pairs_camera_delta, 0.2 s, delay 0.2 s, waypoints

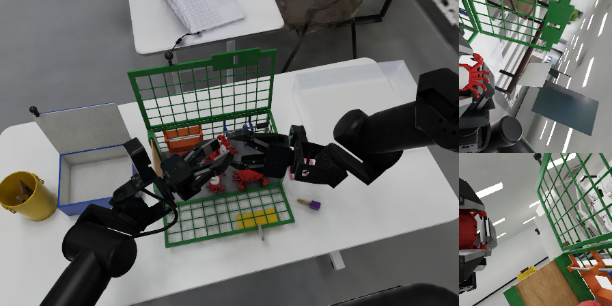R 3 -11 731, -99 -17 3, -13 85 52, 43. L -19 -4 714, 81 -54 22, 52 50 -69, 46. Camera 863, 0 -47 -88

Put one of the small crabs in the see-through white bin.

R: position x=+19 y=-1 z=+1 rotation rx=+0.2 ry=+0.4 rz=+0.3 grip=-7 | L: position x=-34 y=+24 z=-5 rotation rx=+0.0 ry=+0.1 rz=+0.0 grip=+1
